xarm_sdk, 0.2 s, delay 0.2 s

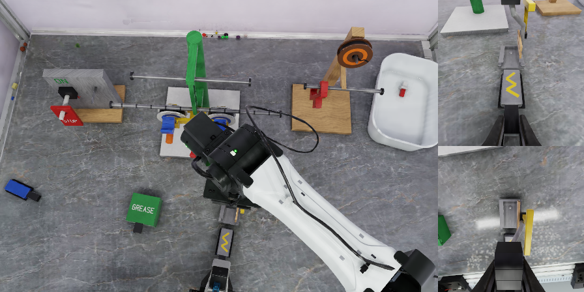R 274 -21 148, -2 0 -100, -16 -99 0, 22. L 141 1 43, 87 -15 -48, -17 -99 0, 16. Camera 142 2 817, 33 1 -94, 3 -100 0
right.set_servo_cartesian([274.1, -20.7, 147.9, 179.9, 1.3, -9.3])
right.set_gripper_position(202)
left.set_servo_cartesian([141.1, 0.7, 42.8, 179.5, -61.4, -9.1])
left.set_gripper_position(147)

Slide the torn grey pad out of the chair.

right.set_servo_cartesian([279.4, -27.7, 119.3, 175.9, 2.3, -10.2])
right.set_gripper_position(99)
left.set_servo_cartesian([139.5, 0.6, 48.4, 179.8, -62.0, -10.0])
left.set_gripper_position(101)
